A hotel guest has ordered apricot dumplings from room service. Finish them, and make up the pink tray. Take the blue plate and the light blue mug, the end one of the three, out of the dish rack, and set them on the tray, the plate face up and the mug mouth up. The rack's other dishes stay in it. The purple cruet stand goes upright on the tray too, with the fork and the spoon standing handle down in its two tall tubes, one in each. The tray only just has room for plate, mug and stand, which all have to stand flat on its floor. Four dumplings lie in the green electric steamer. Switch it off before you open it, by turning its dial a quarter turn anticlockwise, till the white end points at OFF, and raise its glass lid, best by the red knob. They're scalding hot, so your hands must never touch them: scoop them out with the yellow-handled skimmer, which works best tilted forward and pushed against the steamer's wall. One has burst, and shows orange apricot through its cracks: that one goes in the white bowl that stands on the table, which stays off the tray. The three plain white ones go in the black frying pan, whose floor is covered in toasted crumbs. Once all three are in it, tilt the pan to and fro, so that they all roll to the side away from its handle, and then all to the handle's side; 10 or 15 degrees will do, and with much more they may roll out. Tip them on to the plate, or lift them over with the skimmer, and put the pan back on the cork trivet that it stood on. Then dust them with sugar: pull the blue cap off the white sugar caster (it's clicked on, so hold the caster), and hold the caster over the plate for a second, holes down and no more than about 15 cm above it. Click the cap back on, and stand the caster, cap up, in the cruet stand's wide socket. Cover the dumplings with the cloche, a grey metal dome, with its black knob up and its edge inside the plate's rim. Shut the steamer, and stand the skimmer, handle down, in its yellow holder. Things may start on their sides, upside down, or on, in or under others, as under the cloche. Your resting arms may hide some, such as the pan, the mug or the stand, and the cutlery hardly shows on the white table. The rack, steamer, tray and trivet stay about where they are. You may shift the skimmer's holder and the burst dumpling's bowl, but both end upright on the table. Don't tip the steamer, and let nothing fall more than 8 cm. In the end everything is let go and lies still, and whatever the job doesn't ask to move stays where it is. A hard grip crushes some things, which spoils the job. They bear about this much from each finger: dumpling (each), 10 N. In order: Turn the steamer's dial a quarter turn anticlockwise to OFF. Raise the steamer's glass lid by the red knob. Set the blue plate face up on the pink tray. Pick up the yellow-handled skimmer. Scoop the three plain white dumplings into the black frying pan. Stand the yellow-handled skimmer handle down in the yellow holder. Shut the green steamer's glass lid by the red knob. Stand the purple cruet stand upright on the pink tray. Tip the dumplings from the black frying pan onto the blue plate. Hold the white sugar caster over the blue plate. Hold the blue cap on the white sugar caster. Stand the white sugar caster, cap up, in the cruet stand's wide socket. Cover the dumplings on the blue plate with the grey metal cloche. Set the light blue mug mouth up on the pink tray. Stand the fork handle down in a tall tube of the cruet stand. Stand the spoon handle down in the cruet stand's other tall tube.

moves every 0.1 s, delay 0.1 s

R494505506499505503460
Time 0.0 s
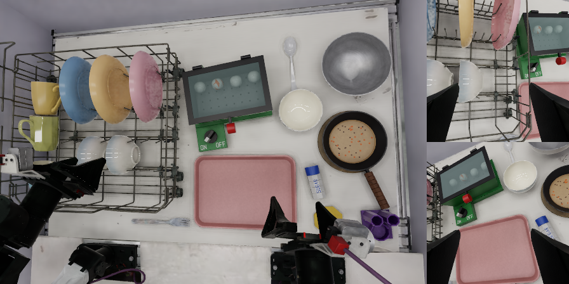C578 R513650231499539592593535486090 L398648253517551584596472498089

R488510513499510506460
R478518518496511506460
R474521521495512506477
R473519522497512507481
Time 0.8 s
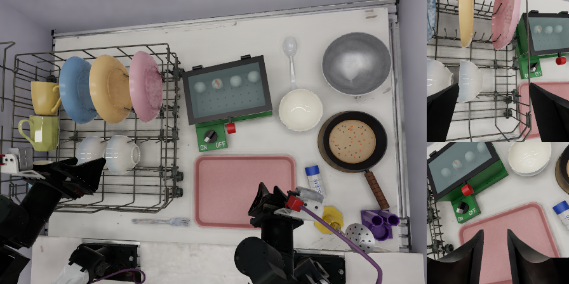C578 R499663238505552585589536473029 L398648253517551584596472498089

R478511515499507504500
R477512515498507504500
R476509516499508505500
R471509518499508505500
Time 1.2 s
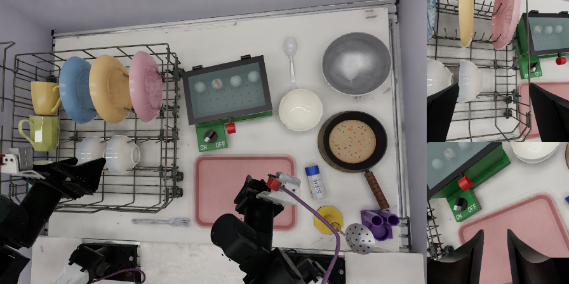C578 R491673242509560579588532466029 L398648253517551584596472498089

R476502516501506505500
R475501517501507505500
R474501518501507505500
R467506520498507504500
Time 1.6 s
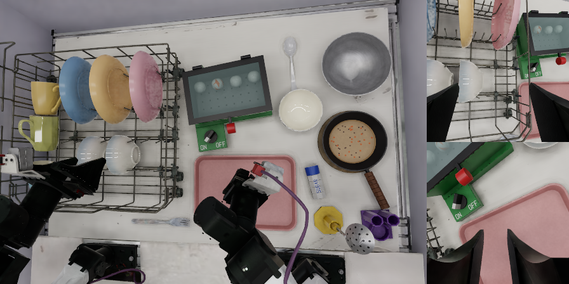C578 R484679245512565575587530461029 L398648253517551584596472498089

R466514520496507503500
R466514519496507503500
R467513518496507504500
R465514517495507504500
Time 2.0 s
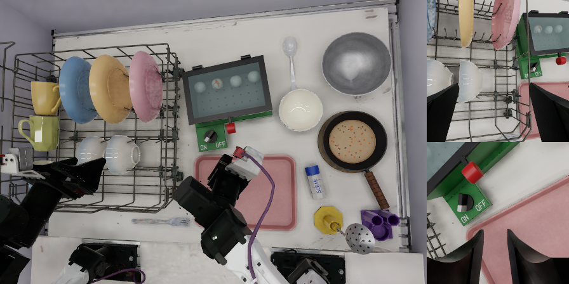C578 R475687251516570569584526453029 L398648253517551584596472498089

R465515516494506503500
R467515514494505502500
R476508508496504502500
R481505506497503502500
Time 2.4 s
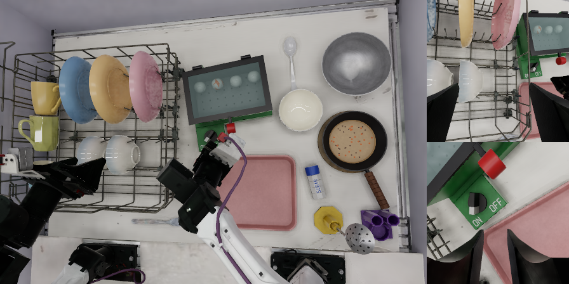C578 R464696257519575563581524446029 L398648253517551584596472498089

R483502505498503502500
R482501507498502502500
R483503506
R486501504498501500500
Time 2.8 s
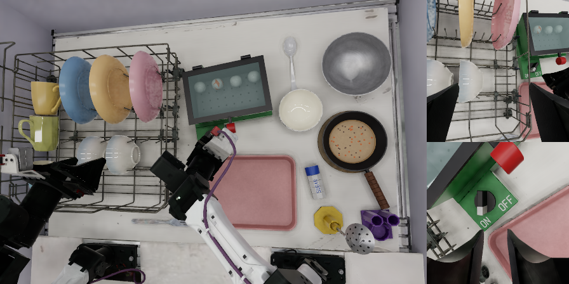C578 R460699260520577560579523444029 L398648253517551584596472498089

R488499503
R489497503499501500500
R490497501
R490498501499501500500
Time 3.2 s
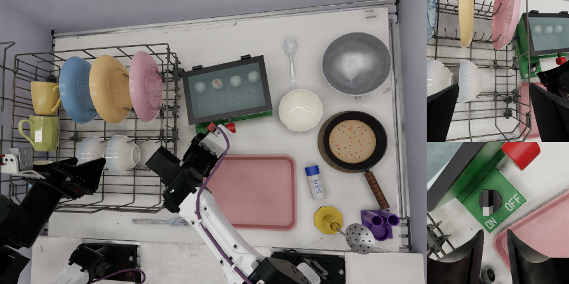C578 R457701261520578559579523442029 L398648253517551584596472498089

R490498501
R492496500
R495495499
R496493499
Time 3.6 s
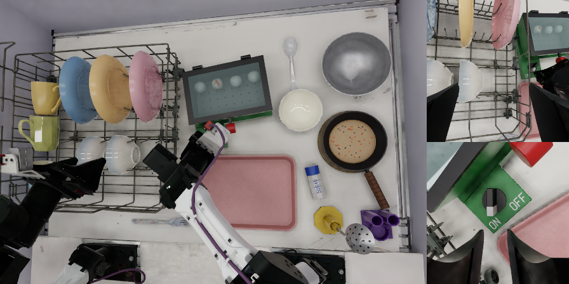C578 R455703262521579558578522442029 L398648253517551584596472498089

R496492499
R496492499
R496492499
R497494498
R500497498
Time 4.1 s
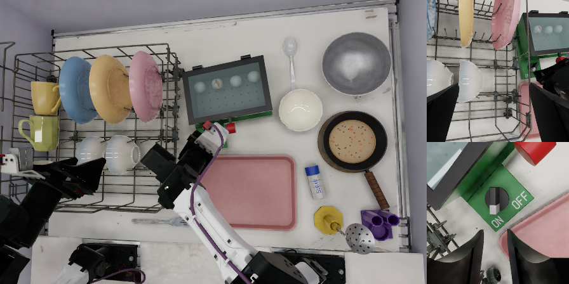C578 R454701262520579558578523442029 L398648253517551584596472498089

R502499499
R502499501
R501498501
R500498502
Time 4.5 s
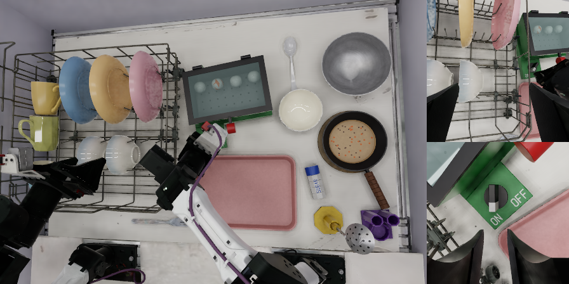C578 R454701261521579558578522442029 L398648253517551584596472498089

R500498502
R500499502
hold
hold
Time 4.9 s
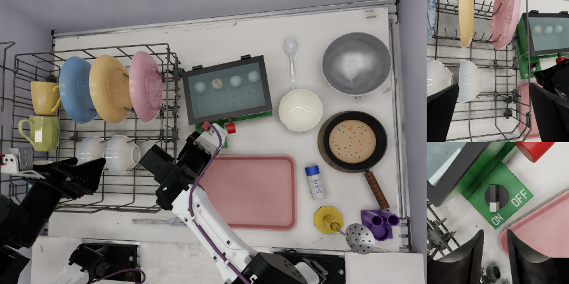C578 R454701261520579558578522442029 L398648253517551584596472498089

R500505509501500501500
R498510516502500503500
R501516520502500503500
R504520519
R507521515499500500500
R507521509
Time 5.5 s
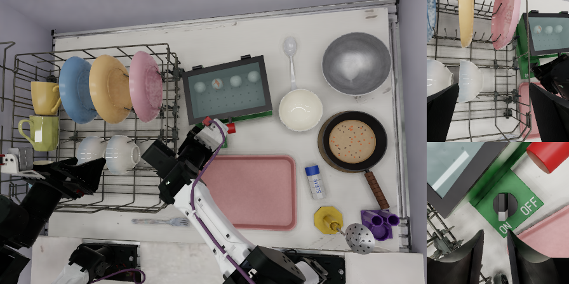C578 R454703267519577560576527441029 L398648253517551584596472498089

R506521505497499499500
R506518504497499499500
R506517504497499500500
R507517503497499499500
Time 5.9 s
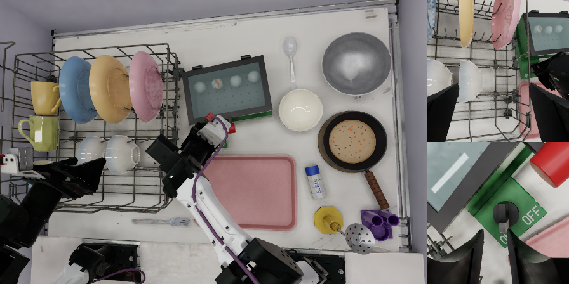C578 R455706269520577560576526441029 L398648253517551584596472498089

R507518502497498499500
R508519501496498499500
R507517499496498499500
R507517499496499499500
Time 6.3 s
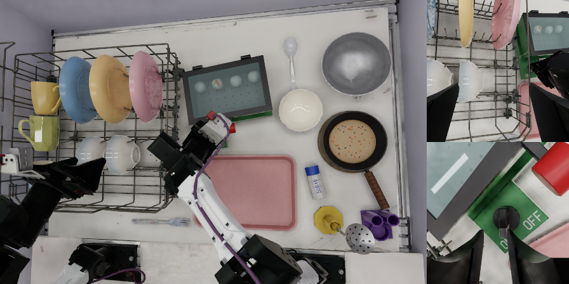C578 R455707270520577560577526441029 L398648253517551584596472498089

R507517499496499499500
R507517499497499500500
R507517499496499500500
R507517499496500500500
R507517499496500500500
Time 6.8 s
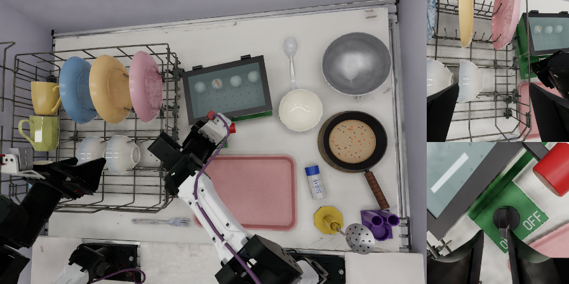C578 R455707270520577560577526442029 L398648253517551584596472498089

R507517499496500499500
R507517499496500499500
R507517499496500499500
R507516499496500499500
R507516499497500500500
R507517499496500500500
R507517499496500499500
R507517499496500499500
R507516499496501500500
R507517499496501499500
R507517499496500499500
R507516499496500500500
R507517499496500499500
R507516499496501500500
R507516499496501500500
R507517499496501500479
R507517499496501500479
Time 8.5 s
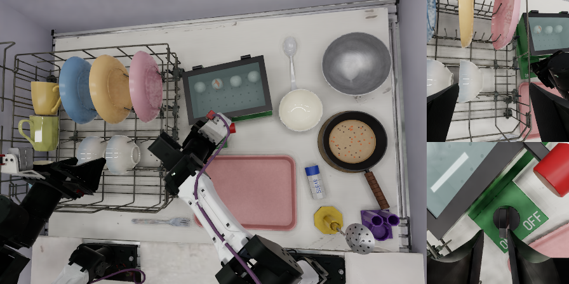C578 R455707270520578560578525442023 L398648253517551584596472498089

R505516500497501500486
R500514504
R499513505500501503500
R499514504500501503500
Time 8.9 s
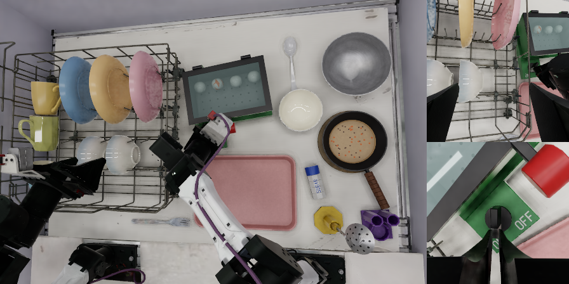C578 R457707269522579558578522441007 L398648253517551584596472498089

R499514505500501503500
R497512507501493500500
R495511510502485497500
R494510510503479494500
R494509511504475493500
R494509510505474492500
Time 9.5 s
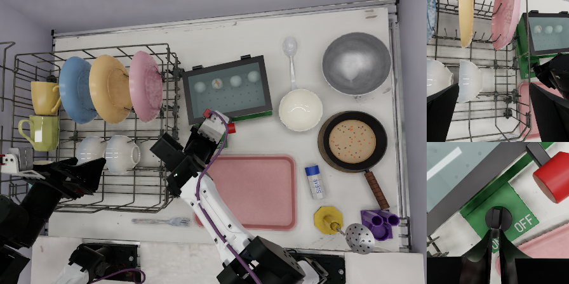C578 R457707269518577561586518452007 L398648253517551584596472498089

R493508510506473492500
R493508510507472492500
R493507510508472492500
R493507509509471492500
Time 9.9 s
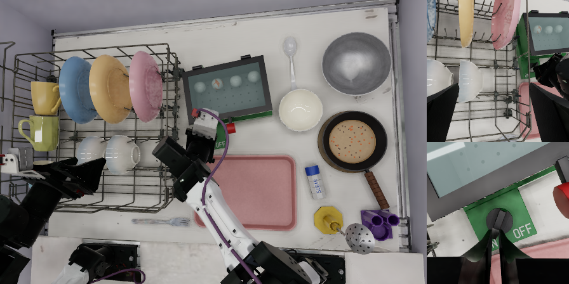C578 R456707269507573568597510479008 L398648253517551584596472498089

R493507509509471492500
R493506508510471492500
R493506507510471493500
R493506505510470494500
